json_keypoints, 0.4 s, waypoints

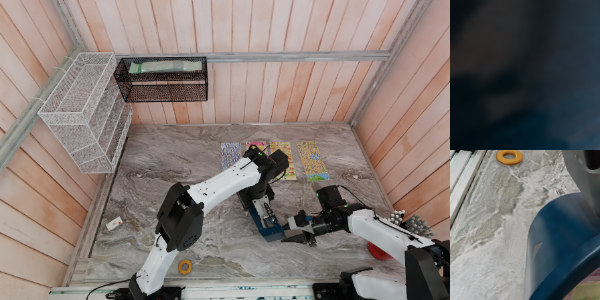R 157 -117 114, -9 91 -40, 99 13 6, 29. L 261 -34 123, 2 -2 -100, -35 94 -2, 57. Camera -108 68 874, 63 -1 -78, -2 -100 -1
{"right": {"points": [167.6, -226.6, 162.8, 132.2, -120.6, 112.6, 181.2, -114.3, 115.8]}, "left": {"points": [258.0, -32.2, 242.9, 247.4, 1.7, 122.0, 274.4, -70.1, 123.9]}}

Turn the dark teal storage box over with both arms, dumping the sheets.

{"right": {"points": [171.7, -266.9, 178.1, 138.6, -160.7, 126.7, 188.2, -157.7, 125.0]}, "left": {"points": [256.5, -27.2, 250.0, 243.5, 6.6, 130.0, 269.2, -61.1, 130.0]}}
